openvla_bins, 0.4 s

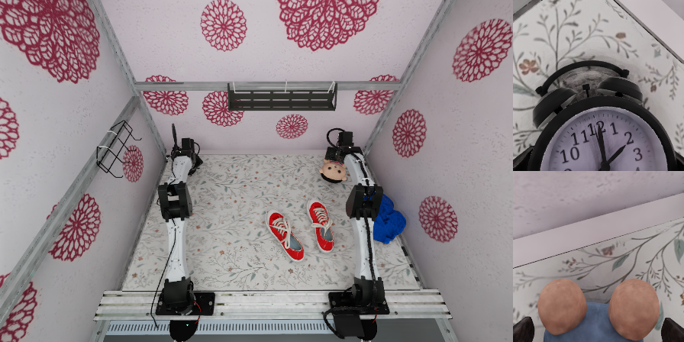R 438 -76 1138, 21 1 98, 95 24 -21, 92. L -368 -19 1141, -32 17 93, 73 -59 36, 92. Camera 890, 0 -64 -77

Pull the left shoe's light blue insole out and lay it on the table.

128 114 109 135 128 127 255 143 111 89 144 139 142 251
